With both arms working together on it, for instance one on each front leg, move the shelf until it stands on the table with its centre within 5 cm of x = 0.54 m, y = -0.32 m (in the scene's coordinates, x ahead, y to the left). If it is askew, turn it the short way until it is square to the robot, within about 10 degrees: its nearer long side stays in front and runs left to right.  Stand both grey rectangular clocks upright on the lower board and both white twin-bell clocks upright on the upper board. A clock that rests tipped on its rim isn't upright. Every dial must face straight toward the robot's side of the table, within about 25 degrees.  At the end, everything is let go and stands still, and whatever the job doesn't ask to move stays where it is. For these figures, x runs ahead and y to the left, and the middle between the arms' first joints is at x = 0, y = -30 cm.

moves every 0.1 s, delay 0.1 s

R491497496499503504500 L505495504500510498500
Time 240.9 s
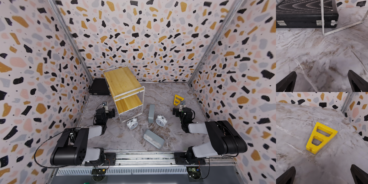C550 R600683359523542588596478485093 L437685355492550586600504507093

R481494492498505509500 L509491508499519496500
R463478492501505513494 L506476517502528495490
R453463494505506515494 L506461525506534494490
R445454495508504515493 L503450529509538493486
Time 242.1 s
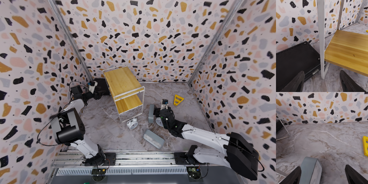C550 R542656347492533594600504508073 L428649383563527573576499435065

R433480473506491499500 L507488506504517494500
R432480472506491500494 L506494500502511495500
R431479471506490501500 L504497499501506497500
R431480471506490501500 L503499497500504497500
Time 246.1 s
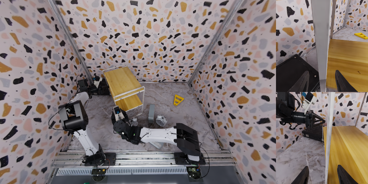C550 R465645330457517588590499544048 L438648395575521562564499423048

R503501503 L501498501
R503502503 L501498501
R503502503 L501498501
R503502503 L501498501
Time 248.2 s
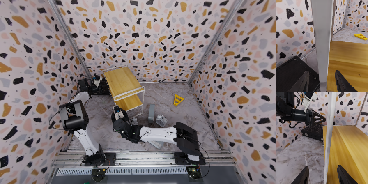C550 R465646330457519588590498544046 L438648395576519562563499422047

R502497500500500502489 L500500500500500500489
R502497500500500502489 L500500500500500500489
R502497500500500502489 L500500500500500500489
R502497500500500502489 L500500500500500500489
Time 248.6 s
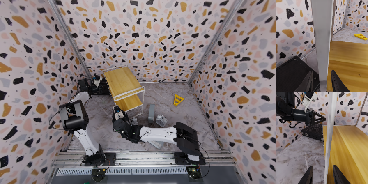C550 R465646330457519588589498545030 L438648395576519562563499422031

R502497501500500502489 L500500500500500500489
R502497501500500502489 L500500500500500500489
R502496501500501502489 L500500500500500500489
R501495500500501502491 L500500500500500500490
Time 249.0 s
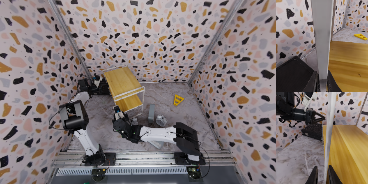C550 R465647331457519588589497545015 L438648395576519562563499422016

R501495500500500502493 L500500500500500500492
R501495499500500502495 L499500500500499501494
R500496498500500502495 L499500500500499501495
R499496498 L499500500500499501495
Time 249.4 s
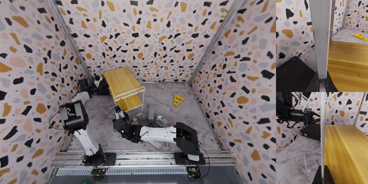C550 R466647331458519589590499543003 L439647395577519561563499422012

R499496498 L499500500500499501504
R499496498
R498496497501498500504
R501495500501496501500 L497499503501496501500
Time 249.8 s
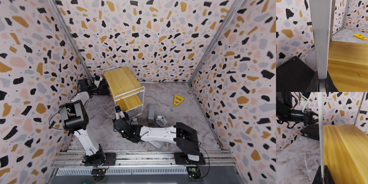C550 R466647331458519589590499543003 L439647395577519561563499422012

R504493502501493501500 L495497506501492501500
R510493507502492501500 L494497507501488501500
R515493510502492501500 L493497508501485501500
R518493513502491500500 L492497508501482501500
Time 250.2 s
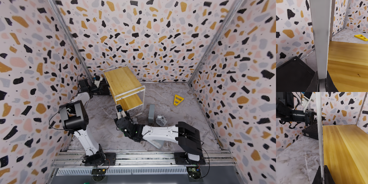C550 R468647332453519586588500548003 L439647395575518564565498424012

R521493515501491500500 L491497508501481501500
R524493518501491500500 L490497508501478501500
R526493520502491501500 L489497508501477502500
R528494523502491501500 L489497507500475502500
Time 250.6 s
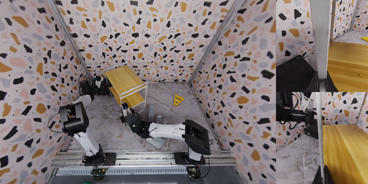C550 R476647337444520580582500557003 L440647395566518573574499433012

R530493525502491501500 L488497507500474501500
R534494528502492501500 L489497505500473501500
R536494530502493501500 L490497503501473501500
R539494531502494501500 L491498501501472501500
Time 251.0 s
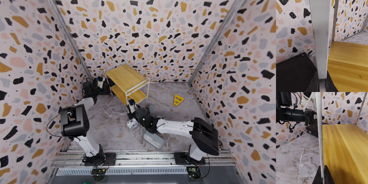C550 R485647342434521572574500567003 L441648396551519584585499448012

R541495533502495501500 L493498499501473501500
R544495534502497502500 L495498496500473501500
R546495535502498502500 L498499494500474501500
R536495529502502502500 L495499494501479501500
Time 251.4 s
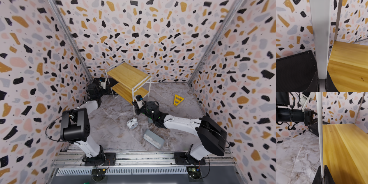C550 R495647349426521563565500576003 L443648395533520592594499467012

R538495530501503502500 L497499492501480500500
R541495532501503502500 L500499490501479501500
R538495530501505502500 L499499490500482501500
R543495533501506502500 L503499488500482501500
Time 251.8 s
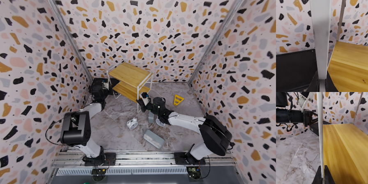C550 R502647353421520558559500581003 L446648394520520596598499480011

R546495534501507502500 L506500485500481501500
R541495532501508502500 L504500486500484501500
R546496533500509502500 L509500483500484501500
R548495535500510502500 L512500481500484501500
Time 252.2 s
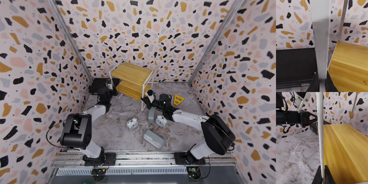C550 R510647357418520553554500584004 L450648391506521598600499494011

R543495532500511502504 L510500483500486501500
R546495532500511502500 L514500480500486502500
R549495532500511502500 L518501477500486502500
R555495532499511502500 L526501473500486502500
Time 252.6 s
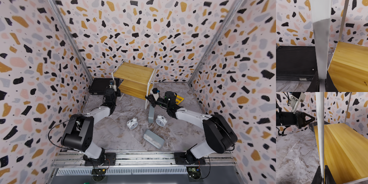C550 R521647362416519551552499586005 L456648387491520598600499509011

R557495530499512502504 L529501471499487502500
R554496527499513502500 L530501471499489502500
R551495524499513502500 L531501471499491502500
R548495521499513501504 L531501472498493502500
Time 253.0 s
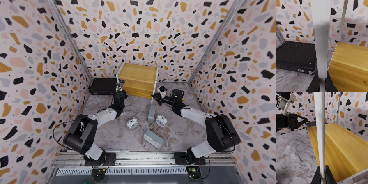C550 R532646366416519550551499586006 L465648381480519596598499521011

R544495519499514501500 L529501475498495502500
R536495518499514501500 L522501482498498502500
R532495516499514501500 L520500485
R530495516498514501504 L520500487498501502500
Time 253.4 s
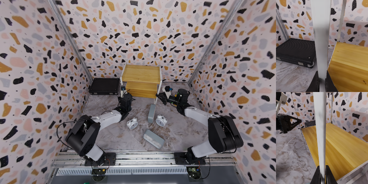C550 R540646366416518551552499586007 L472647375472519594596499529011

R530495516498514501500 L521500487498501502500
R527495516498514501500 L518500490498502502500
R525496516499514501500 L517501492498503502500
R524496516499514501500 L517501494499504502500
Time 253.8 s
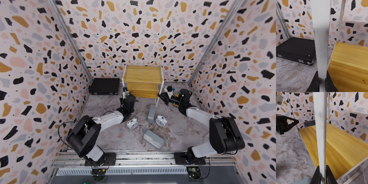C550 R544646366417518552553499585008 L475647372470519593595499531011

R525496515499514501500 L518500494499504502500
R526496516499514501500 L519500494499504502500
R525495516499514501500 L519500494498504502500
R523495516499513501500 L518500496498505502500
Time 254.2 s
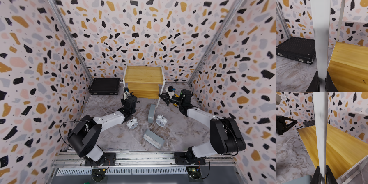C550 R546646366417518553554499584008 L477647371469519593595499532012

R521495517498513501500 L516499497498506502500
R519495517499513501500 L515500498499506502500
R518496516499513501500 L514500498499506502500
R518496516499513501540 L514500498499507502540
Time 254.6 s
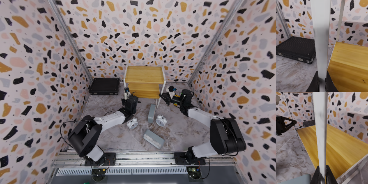C550 R547646366417518553554499584008 L478647371469519593595499532012

R518495516499513501540 L514500498499507502540
R514495513499510501534 L510500499499505501531
R505496506500505501511 L503499500500502501508
R502497504500503501506
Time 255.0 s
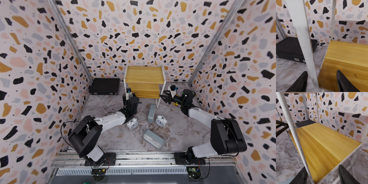C550 R551646370423519561562500578054 L482648370474520595596501526055

R502497503
R501497503
R501497502
R501497502
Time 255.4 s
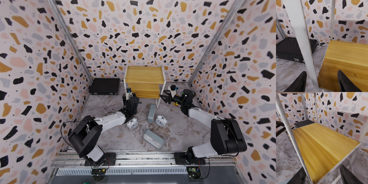C550 R551646370424519562563500577057 L482648370474520595597501526057

R501497502
R501497502
R501497502
R501497502
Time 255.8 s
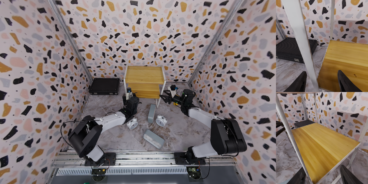C550 R551646370424519562564501577057 L482647370475520595597502526057

R501497502
R500498501
R500498501
R500498501
R500498501
R500498501
R500498501
R500498501
R500498501
R500498501
R500498501
R508498489499498500500 L501500486498499501500
R515498478499496499500 L503501473497498501500
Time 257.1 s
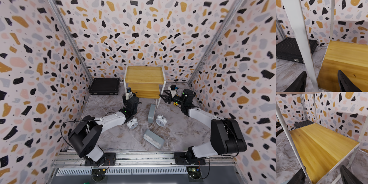C550 R552645371424518563564501577057 L482647370475519595597501525057

R523503463498492498500 L508503464493504504500
R525514453496489496500 L509505463490508505500
R520533438493482495513 L511511467484516508505
R516546427491478495513 L516518469478524509505
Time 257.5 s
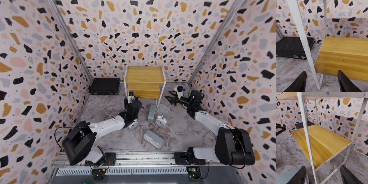C550 R561641363424517562563497578061 L487646361482523596598504517058

R512553422490478497516 L519522468475529510506
R508553420491479499510 L521523466474531510500
R502551426492481502513 L524522464474533511505
R499549431494484504508 L526519463475534511500
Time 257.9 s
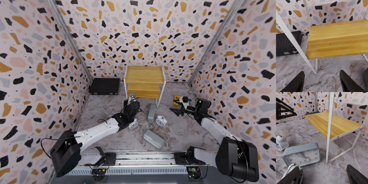C550 R570655342417526549550497586083 L493649351508544590598512486066

R494547438494486506506 L526514462477534511505
R492545444495488507500 L525511461478534511500
R488541453495488508500 L522510460480534512505
R486537459495489508500 L521509460481535512500
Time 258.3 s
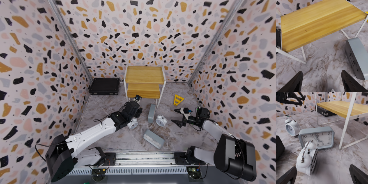C550 R571667330413528542543499590089 L501652342528560575589514456071

R485527467495490509500 L519509459483535513500
R486520473495492509500 L517508459484536514500
R488511480494495509500 L516510460485536514506
R490504483494498509500 L516513459485537515506
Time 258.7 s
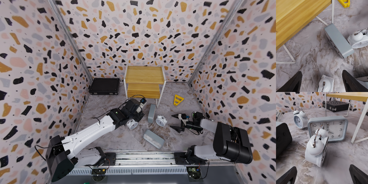C550 R569678324410528533535501594089 L508652332543574551565514425076

R491499486494499509500 L514514459486537516506
R492498487494499509500 L513512459487537516500
R493498488494499508500 L511510460489537515500
R493498488494499508500 L509510460489538515500
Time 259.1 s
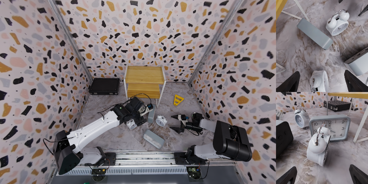C550 R569678323410527533535501594089 L514654322546585527533512406081

R493498488493499508500 L507511460490538514500
R492498488493499508500 L505510461490538514500
R492498488493499509500 L503510462490538514500
R493498488493500509500 L503509463490538514500
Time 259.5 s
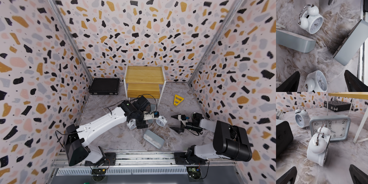C550 R569678323410527533534500594089 L518656314542590508501509400081

R493498488493500508500 L502510465490537513500
R493498488493499508500 L500510466490536513500
R492498488493499508500 L498510471490532512500
R493498488493499508500 L498508475491528511500
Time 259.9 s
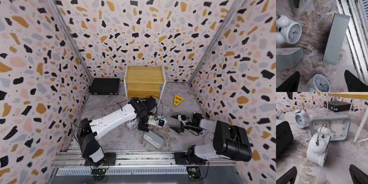C550 R569678323410527533534500594089 L523658306530595489461502408081

R493498489492500508500 L496507480492521509500
R493498489492500508500 L496506483492515507500
R493498489493499508500 L495504487493509506500
R493498488493499508500 L495503491494504504500
